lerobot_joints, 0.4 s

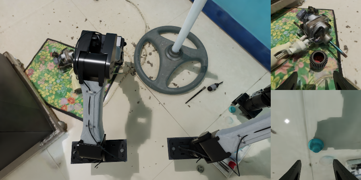R joints -60 132 62 -22 1 -5, 163 -470 49, -4 2 -100, -81 -59 2, 58. L joints -9 145 76 -10 -54 -75, 428 253 76, 23 78 -59, 95 -31 -2, 65. Camera 52 53 846, 27 -2 -96, -4 -100 1
{"right_j1.pos": -59.6, "right_j2.pos": 131.9, "right_j3.pos": 61.9, "right_j4.pos": -22.1, "right_j5.pos": 1.4, "right_j6.pos": -5.3, "right_grip.pos": 63, "left_j1.pos": -9.4, "left_j2.pos": 145.0, "left_j3.pos": 76.0, "left_j4.pos": -10.3, "left_j5.pos": -53.5, "left_j6.pos": -75.2, "left_grip.pos": 71}

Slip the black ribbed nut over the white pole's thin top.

{"right_j1.pos": -59.7, "right_j2.pos": 130.9, "right_j3.pos": 62.2, "right_j4.pos": -22.1, "right_j5.pos": 0.3, "right_j6.pos": -5.2, "right_grip.pos": 63, "left_j1.pos": -8.9, "left_j2.pos": 145.0, "left_j3.pos": 76.6, "left_j4.pos": -10.8, "left_j5.pos": -54.7, "left_j6.pos": -75.2, "left_grip.pos": 72}
